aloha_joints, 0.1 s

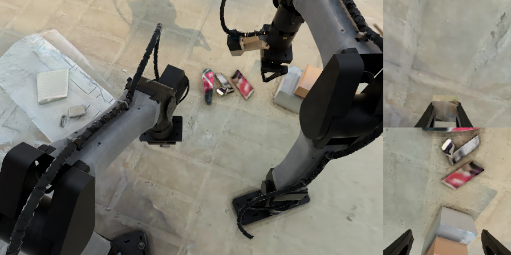R joints -15 103 95 -83 0 -82, 316 -302 161, -1 1 -100, 92 -39 -1, 83. L joints -43 101 70 -57 0 -25, 233 4 61, 2 -2 -100, -31 -95 2, 26. Camera -2 15 697, 36 -13 -92, -31 -95 2
[-0.742, 1.762, 1.219, -0.999, 0.003, -0.429, 0.28, -0.260, 1.791, 1.655, -1.441, -0.006, -1.423, 0.89]

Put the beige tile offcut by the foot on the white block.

[-0.691, 1.714, 1.294, -1.134, 0.004, -0.378, 0.00, -0.353, 1.744, 1.665, -1.499, -0.003, -1.449, 1.00]
